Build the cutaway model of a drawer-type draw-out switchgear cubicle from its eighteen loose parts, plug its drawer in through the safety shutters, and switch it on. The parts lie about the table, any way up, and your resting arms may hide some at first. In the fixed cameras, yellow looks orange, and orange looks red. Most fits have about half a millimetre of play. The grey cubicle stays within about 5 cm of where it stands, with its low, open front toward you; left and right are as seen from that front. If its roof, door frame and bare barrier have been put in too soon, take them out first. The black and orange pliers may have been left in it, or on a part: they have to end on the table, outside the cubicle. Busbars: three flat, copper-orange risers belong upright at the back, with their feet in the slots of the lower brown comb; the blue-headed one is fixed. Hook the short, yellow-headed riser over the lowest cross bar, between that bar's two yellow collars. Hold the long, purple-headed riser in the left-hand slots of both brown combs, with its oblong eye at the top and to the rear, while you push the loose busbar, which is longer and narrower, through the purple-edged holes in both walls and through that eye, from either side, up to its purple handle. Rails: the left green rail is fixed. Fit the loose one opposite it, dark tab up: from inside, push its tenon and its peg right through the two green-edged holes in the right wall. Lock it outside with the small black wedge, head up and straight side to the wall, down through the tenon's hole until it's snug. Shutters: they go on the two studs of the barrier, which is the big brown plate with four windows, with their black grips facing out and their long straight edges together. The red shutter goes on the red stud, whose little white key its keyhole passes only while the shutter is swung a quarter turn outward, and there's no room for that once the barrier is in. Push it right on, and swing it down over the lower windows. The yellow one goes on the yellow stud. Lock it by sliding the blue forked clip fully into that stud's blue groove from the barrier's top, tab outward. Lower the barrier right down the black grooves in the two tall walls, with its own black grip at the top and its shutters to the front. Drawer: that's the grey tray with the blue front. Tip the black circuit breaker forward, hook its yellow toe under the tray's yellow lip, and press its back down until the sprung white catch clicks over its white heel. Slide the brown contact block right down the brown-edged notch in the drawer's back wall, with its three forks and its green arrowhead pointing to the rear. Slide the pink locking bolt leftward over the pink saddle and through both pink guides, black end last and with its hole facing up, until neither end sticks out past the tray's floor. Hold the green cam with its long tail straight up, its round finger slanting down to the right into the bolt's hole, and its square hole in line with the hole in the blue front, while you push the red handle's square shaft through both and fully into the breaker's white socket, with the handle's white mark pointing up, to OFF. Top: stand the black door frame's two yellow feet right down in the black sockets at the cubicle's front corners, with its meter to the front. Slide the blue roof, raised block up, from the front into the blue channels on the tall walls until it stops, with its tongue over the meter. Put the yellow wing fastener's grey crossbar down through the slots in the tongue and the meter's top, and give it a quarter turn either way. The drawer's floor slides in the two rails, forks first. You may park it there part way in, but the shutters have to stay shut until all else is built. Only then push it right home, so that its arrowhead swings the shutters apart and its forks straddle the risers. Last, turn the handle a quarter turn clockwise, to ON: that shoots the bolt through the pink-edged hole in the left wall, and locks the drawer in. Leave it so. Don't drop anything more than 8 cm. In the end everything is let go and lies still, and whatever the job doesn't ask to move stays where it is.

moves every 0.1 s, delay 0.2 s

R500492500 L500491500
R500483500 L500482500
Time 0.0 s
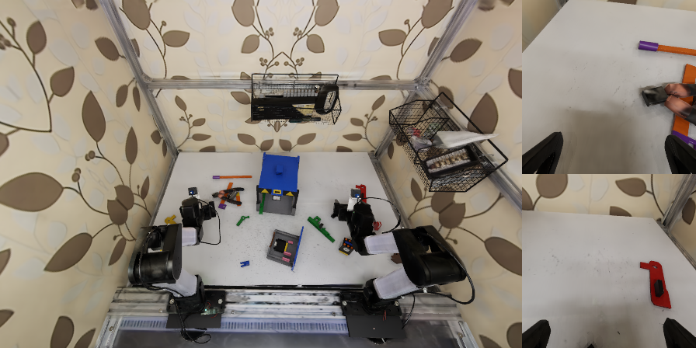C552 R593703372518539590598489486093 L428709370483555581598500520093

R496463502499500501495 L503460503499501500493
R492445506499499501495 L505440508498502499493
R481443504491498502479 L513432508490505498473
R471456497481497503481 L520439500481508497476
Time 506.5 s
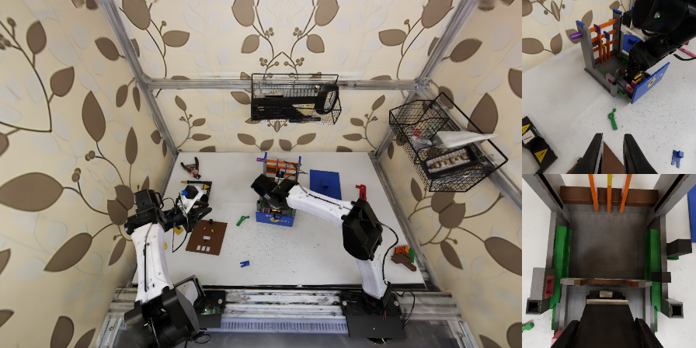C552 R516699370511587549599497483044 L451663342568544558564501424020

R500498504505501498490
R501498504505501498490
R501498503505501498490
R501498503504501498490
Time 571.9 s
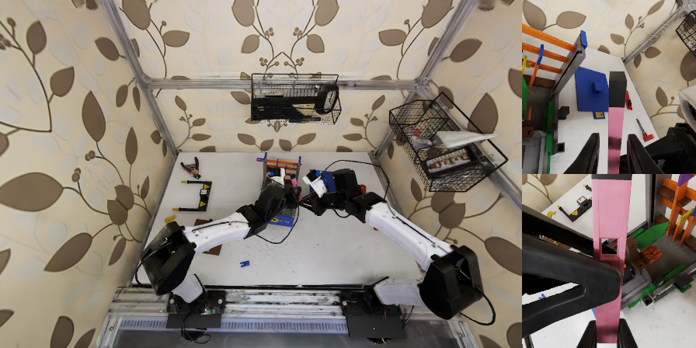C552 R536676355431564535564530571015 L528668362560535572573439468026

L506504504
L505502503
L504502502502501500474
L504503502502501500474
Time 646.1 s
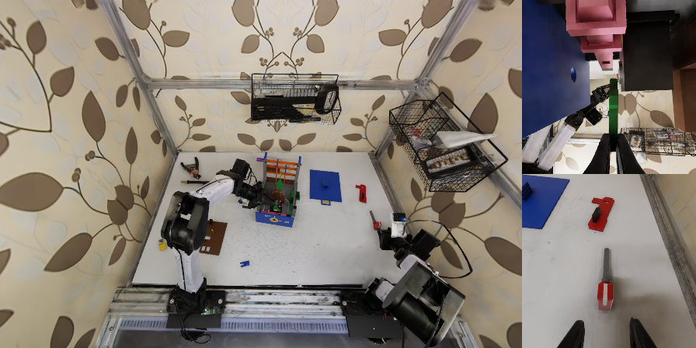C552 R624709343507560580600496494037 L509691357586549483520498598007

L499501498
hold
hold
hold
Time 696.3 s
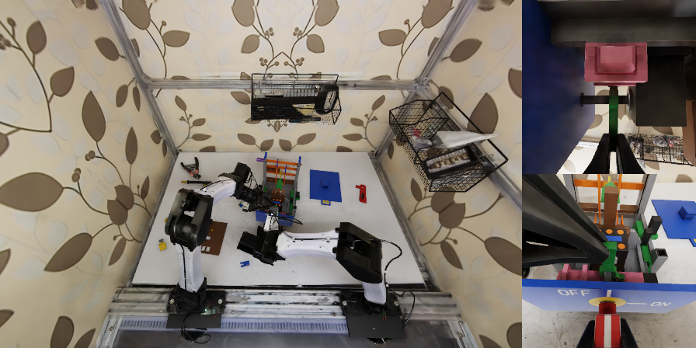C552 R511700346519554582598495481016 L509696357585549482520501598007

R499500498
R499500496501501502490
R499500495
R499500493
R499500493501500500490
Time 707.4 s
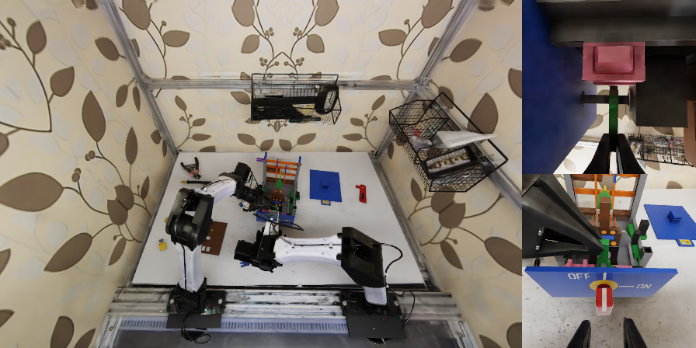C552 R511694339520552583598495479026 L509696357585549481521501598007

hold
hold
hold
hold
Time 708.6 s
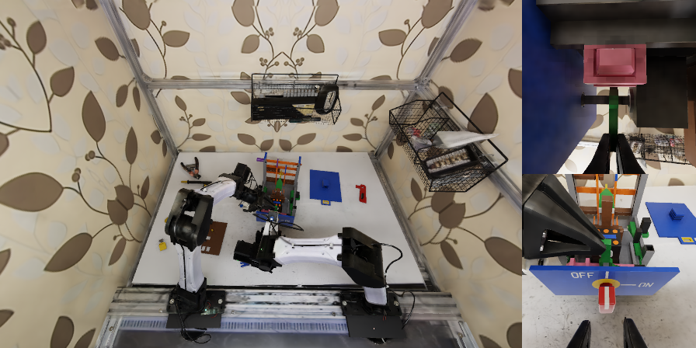C552 R511695339520553582598496479026 L509696357586549482521500598007

L500499496
L500499496
L500499496
L500499497
L501499498
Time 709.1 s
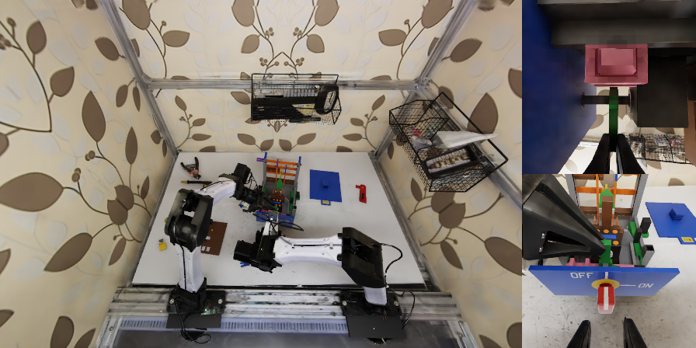C552 R511695339520553582598496479026 L508696357585549482521500598007

L501499498
L501499498
L501499498
L500499498
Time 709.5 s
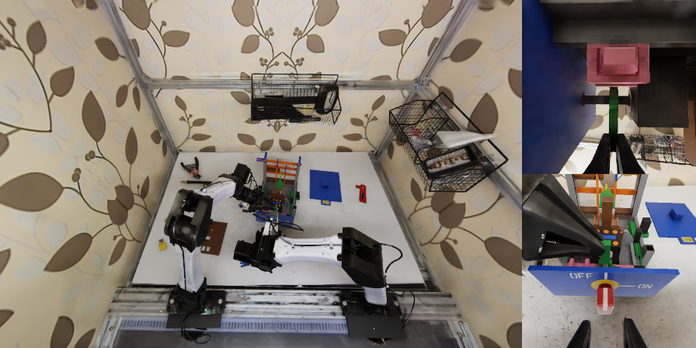C552 R511695339520553582598496479026 L508696357585549482520500598007

L500499498
L501499498
L501499498
L501499498
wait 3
L501499499499501500514
L501499499499501499511
L501499500500501499508
L499500504
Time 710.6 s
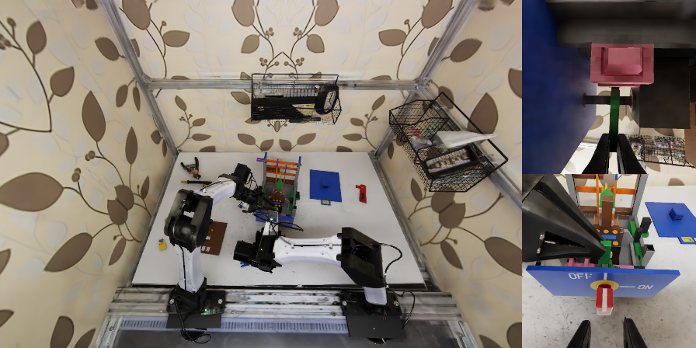C552 R511695339520553582598495479026 L509696355585549480521503598017

L499500504
L499500504
L499500504
L499500504
L496496509503499499500
L492492513504498499500
L490490512504499499500
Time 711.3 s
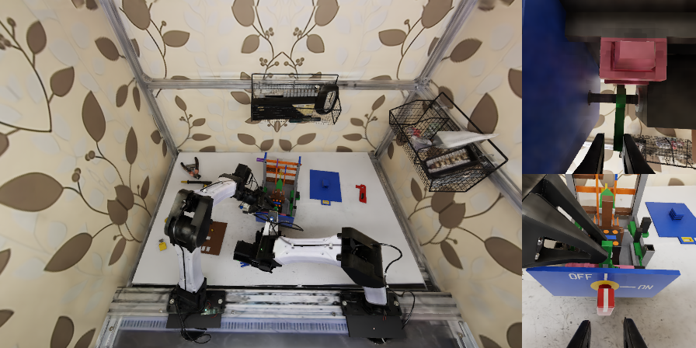C552 R511695339520553582598495479026 L509696355585549480522503598017

L489489513505499498500
L490489511505500498500
L494492509504500498500
L495493507504500499500
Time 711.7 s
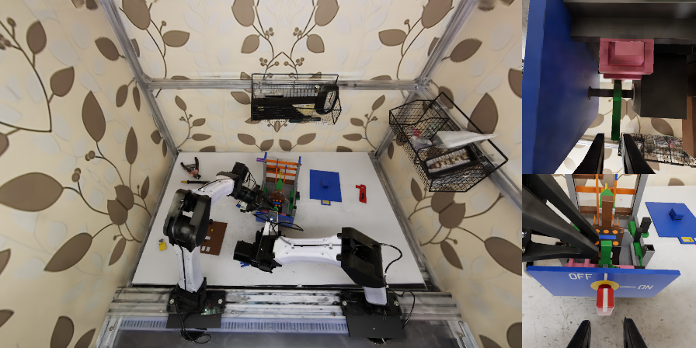C552 R511695339520553582598495479026 L506694356585549480521503598017

L494494506503500499500
L492494505
L492493506503500499500
L495493506503500499500
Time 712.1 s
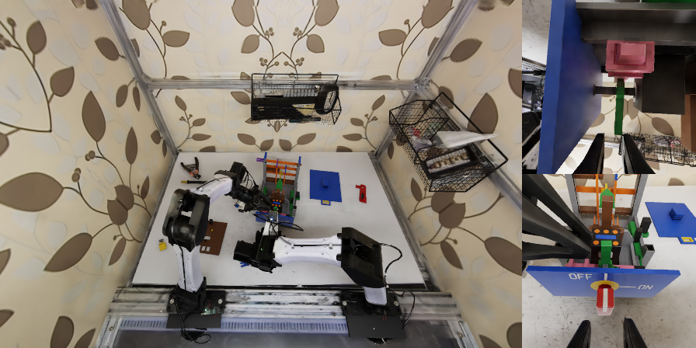C552 R511695339520553582598495479026 L504694355584549479521504598017

L498493507504500498500
L499494508504500498500
L500495508505500498500
L500495509505499498500
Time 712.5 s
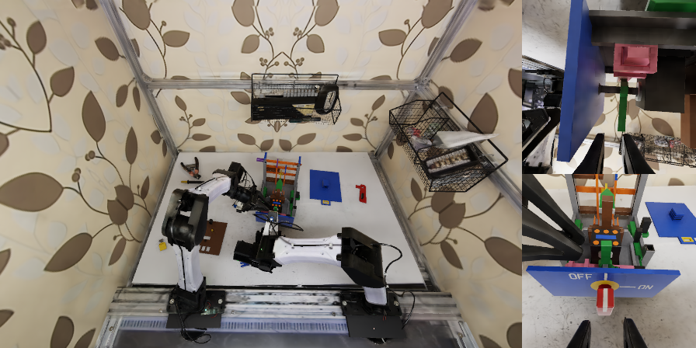C552 R511695339520553582598495479026 L503693355584549478522505597017

L500495509505499498500
L500495509504499499500
L500496507504499499500
L501497505
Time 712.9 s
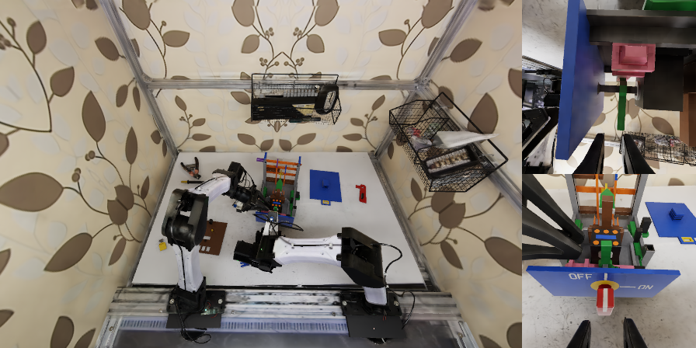C552 R511695339520553582598495479026 L502693356585549479522504598017

L500499502
hold
hold
hold
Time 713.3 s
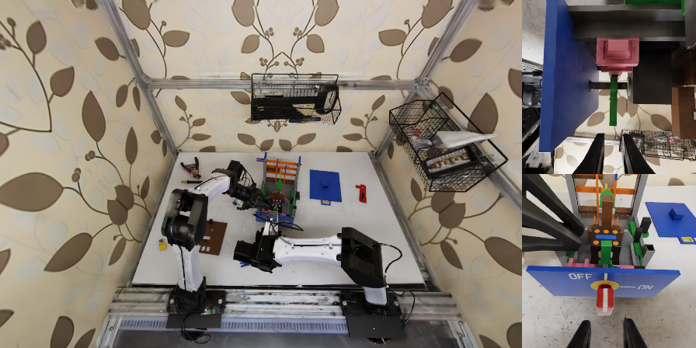C552 R511695339520553582598495479026 L503693357585549481521501598017

R502502490499500501500 L497497499502501500500
R504503480497500501500 L494495500505502499500
R509503468496501501500 L491492500509502498500
R516504460494503501500 L489489500512503498500
R522503456493504501500 L489487498513504498500
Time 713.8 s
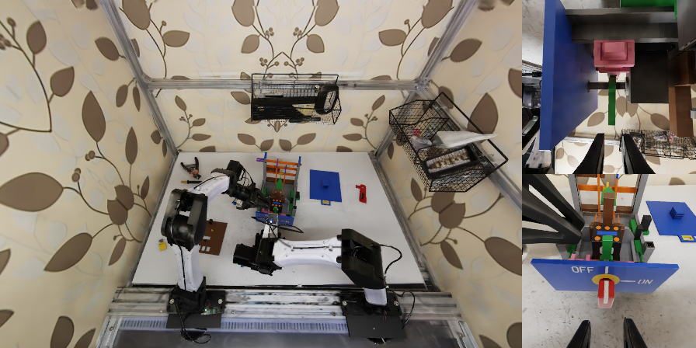C552 R510695334518554582598495481026 L501692358585549483521497598017

R522502468494505501500 L492492497510504498500
R530498472494507501500 L491494495511505499500
R538494473493509501500 L488494495513506499500
R543491470493510501500 L486491495515506498500
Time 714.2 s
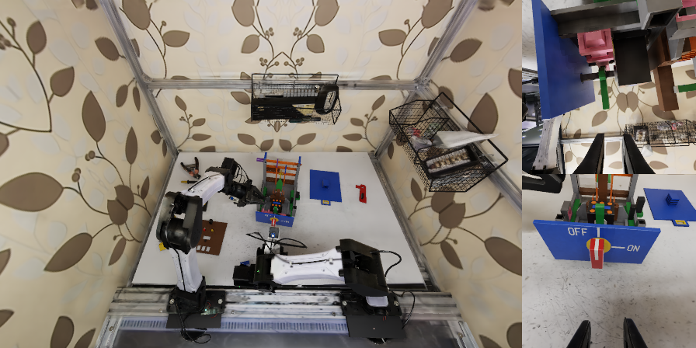C552 R512697323519557580598494480026 L498689360586549487523484596017

R545490487492509501500 L485490495516506498500
R547492507491510502500 L486491494516506499500
R549495523489510501500 L487491493516506499500
R537496521491508502500 L491494493512505499500
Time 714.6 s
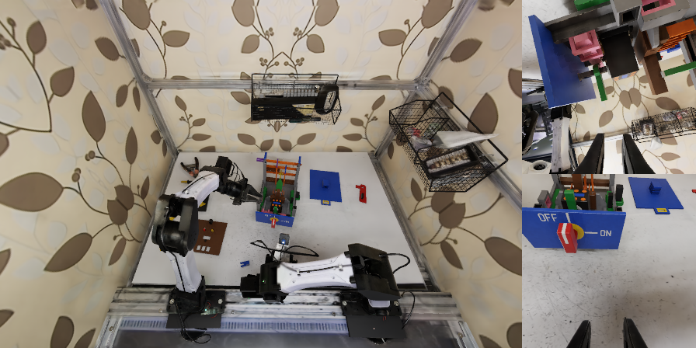C552 R523695317524561575597494475026 L493685360587549492527469591017

R532499519491504503500 L491494493513505499500
R532502517491502503500 L490494494514506499500
R538503521490502503500 L488493494516506500500
R529500518493502503500 L490494495513505500500
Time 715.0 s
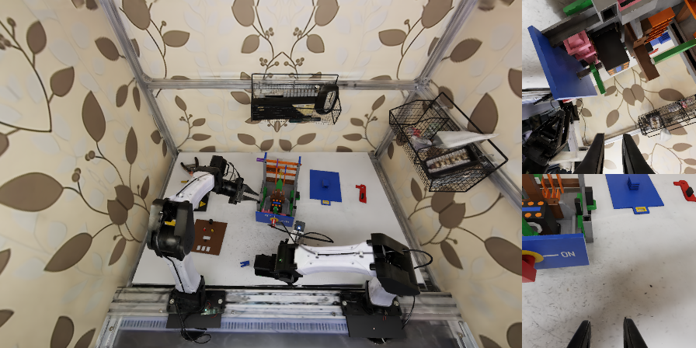C552 R534694325529567568594493467026 L490683360587549495529457585017

R527501515494500504500 L491494493513505500500
R529504514494498505500 L490495493514505500500
R538505516493499506500 L488494493515506500500
R529501514495499506500 L491495494512505500500
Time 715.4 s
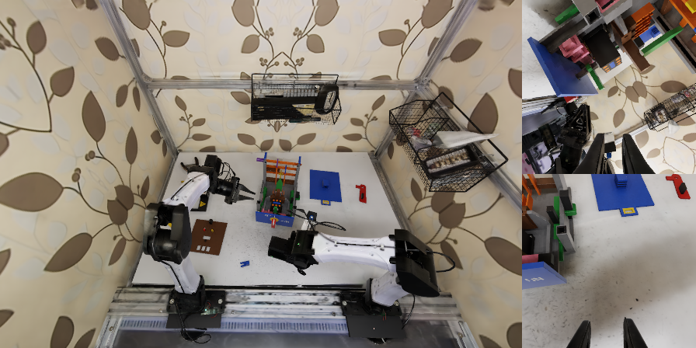C552 R545695331530571564593493464026 L487680360587549499532445577017

R525502512497498506500 L492495494513505500500
R527505511498496506500 L492494493515506501500
R537507513498497506500 L489493493517506501500
R527503510499497506500 L491494494513505501500
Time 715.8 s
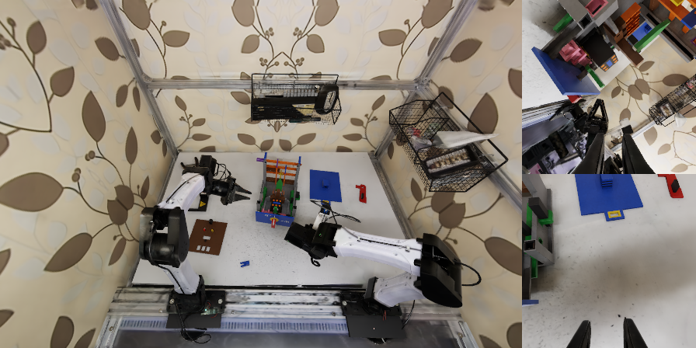C552 R556695336528575560593495463026 L483678360587550503534436569017

R523502510502496506500 L491496494513505501500
R525504509503495506500 L492496493514505501500
R536507510504496506500 L490495492516506501500
R525502509504496505500 L492495493513505501500
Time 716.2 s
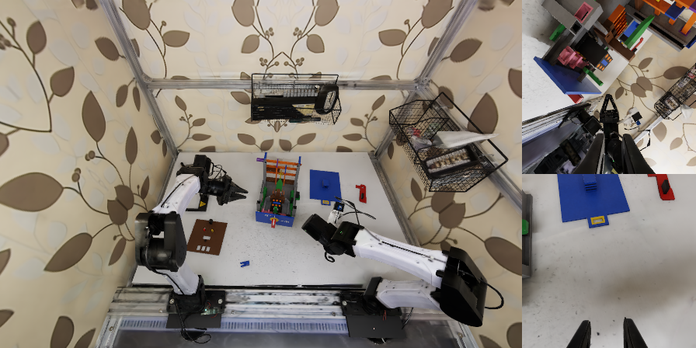C552 R568697339526576560592498462026 L480676359586550507537428558017

R521501509507494504500 L492495494514505501500
R523503509509493502500 L492496493514506502500
R535505508511494502500 L491495492516506502500
R524500508510494502500 L493496493513505502500
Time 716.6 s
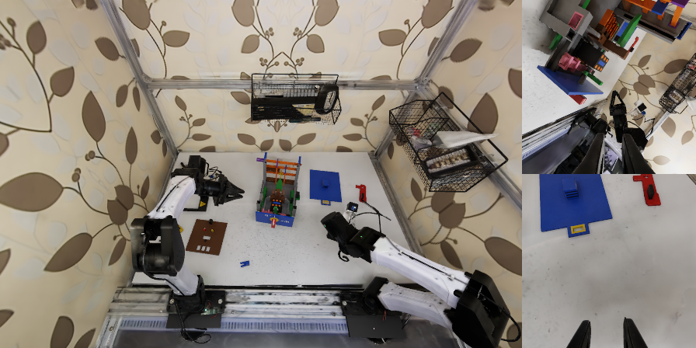C552 R580699340525574563592501462026 L477674359586550511540421547017

R513498523510493502500 L493496493514505502500
R506499536510492501500 L492496492515506503500
R511502544510494501500 L490496492517506503500
R512503547510493501500 L490495492518506503500
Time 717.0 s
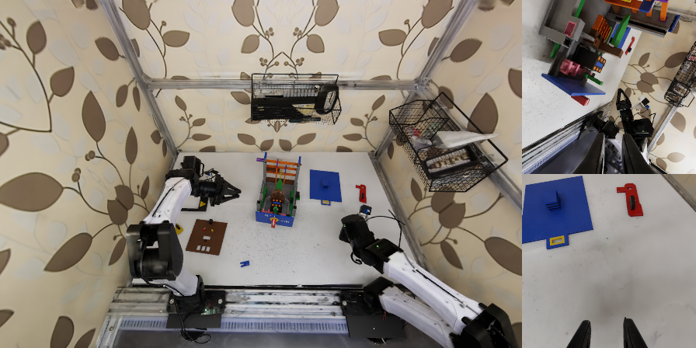C552 R590700343526569567592503461026 L474671358586550515543416534017

R511498549512492501500 L491496491518506504500
R511493552515492501500 L491496491518506504500
R505489541514492501500 L494498493514506503500
R509487539515493500500 L494499493514506503500
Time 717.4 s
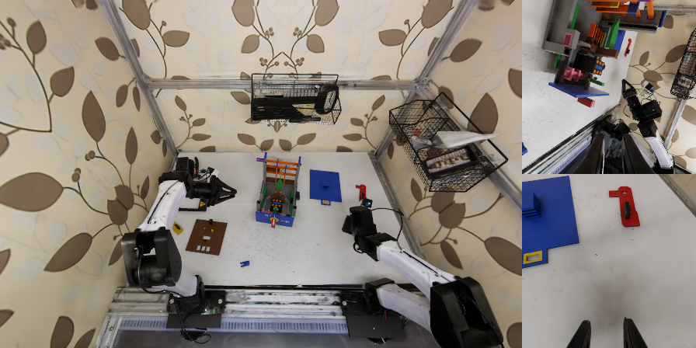C552 R598707354528570566592499461026 L470669357584550520547413518017

R516485540516494499500 L494500493515506504500
R525489543516495498500 L492500492517506504500
R517487536515494499500 L495499493514505504500
R518482536517493497500 L495499493514505504500
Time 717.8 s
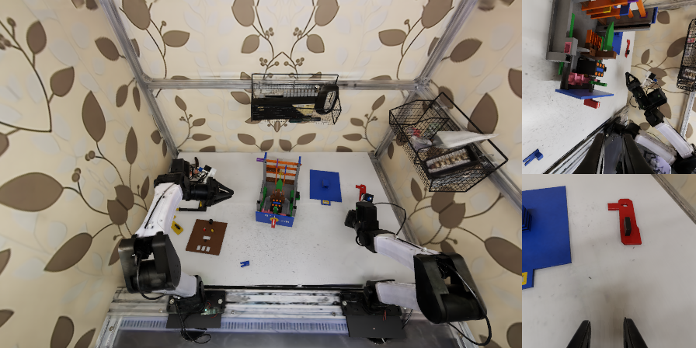C552 R604712362529568568593499462026 L467668355583550524550413505017

R523479537519493496500 L494500493515505504500
R531484538518494494500 L492501493516505505500
R524483531516495495500 L494501494513505504500
R513483537516494496500 L494500494517506506500
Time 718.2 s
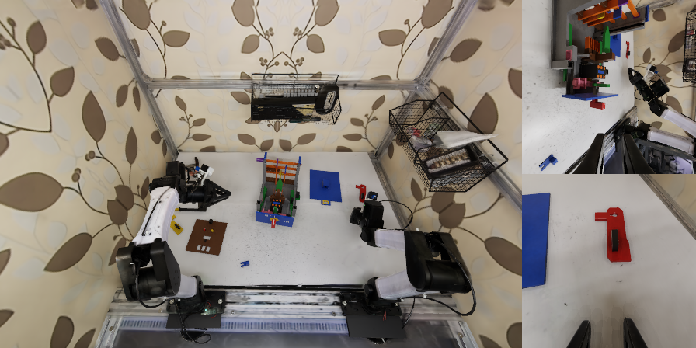C552 R613715368530564571593498463026 L465667354582549528553416492017

R508484544515494497500 L491500492520507507500
R505485537513495498500 L489500489524507509500
R503482524512496499500 L488499489526508510500
R502478513511496499500 L490500489527509511500
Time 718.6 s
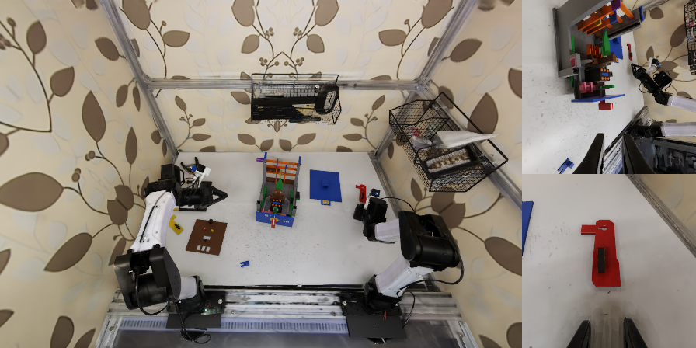C552 R617718377530560574594497465026 L461666353580549534558422476017

R502480510510497499500 L490501490527509512500
R501482509509497500500 L491502489527509512500
R501482508508497500500 L491502489527509513500
R501485507507498500500 L491501490527509513500
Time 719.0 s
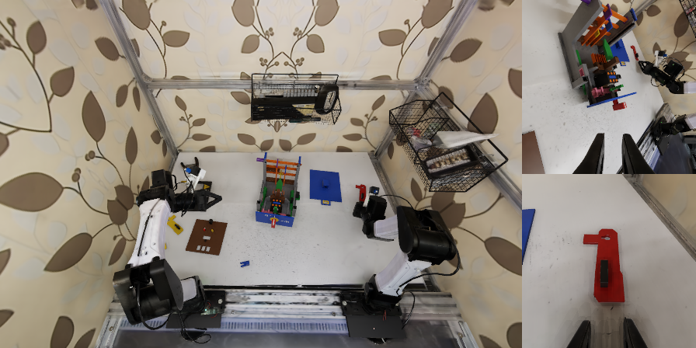C552 R617717378529557576594497466026 L457664349577548542564437455017

R500487505506498500500 L491501491526509514500
R499490504504499500500 L492502490526509514500
R500493502 L493503490524509514500
R500496500 L497503492518508511500
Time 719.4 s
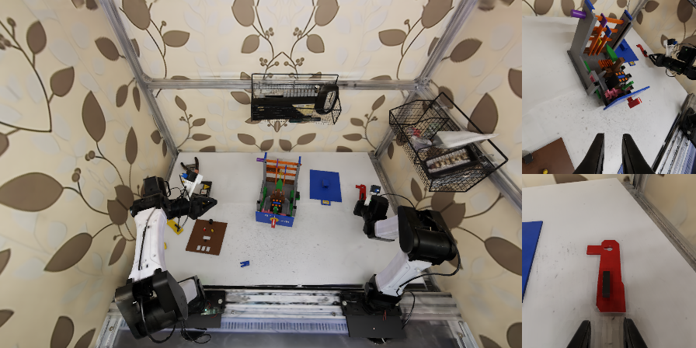C552 R617714380527554580595499468026 L454663347573547549568459439017

R500498499 L497503494516507510500
L497504493515506510500
R500502499 L496504493515506510500
R500502499 L496503492516506511500
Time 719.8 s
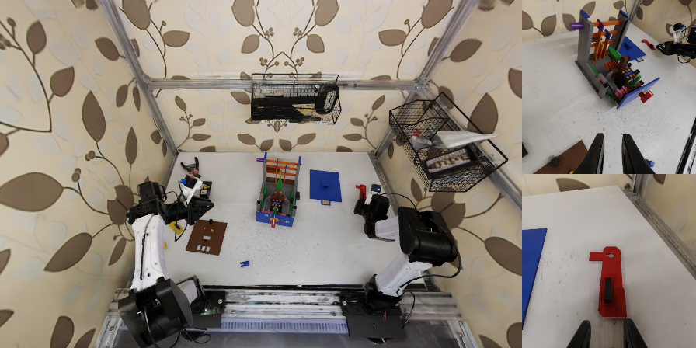C552 R617712380527552581595500468026 L452663344570546554568478430017

R500502499 L496504493516506511500
R500502499 L498505494513505509500
R500502499 L500504496508505505500
R500502499 L502503498505504503500
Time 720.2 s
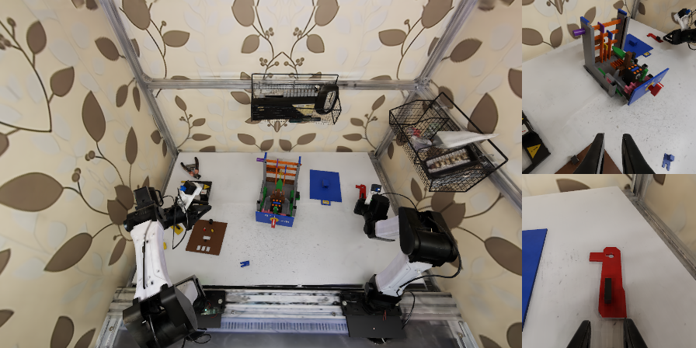C552 R617712380527552581595500468026 L450663342567546558567496426017

R500502499 L501503499503503501500
R500502499 L502503499
R500502499 L502503499
L501503500
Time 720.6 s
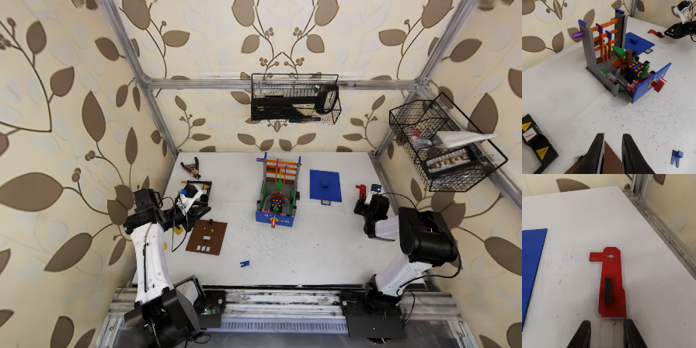C552 R617712380527552581595500468026 L450663342567545559565501424017

hold
hold
hold
hold
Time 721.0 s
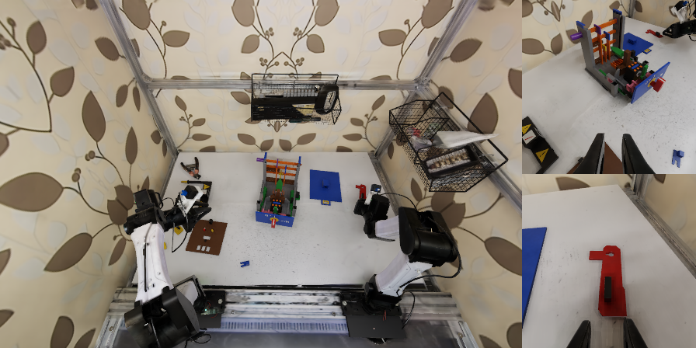C552 R617713380527553580595500468026 L450663342568544558564502423017

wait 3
R502504506
R504509513500500499500
R506512519
R506512521
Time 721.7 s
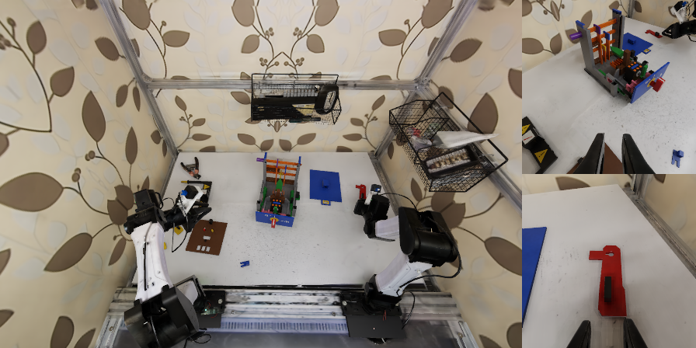C552 R617713381527553580595500468026 L450663342568544558564501423017

R506508519
R505504517503500499500
R505503515503500498500
R504504513
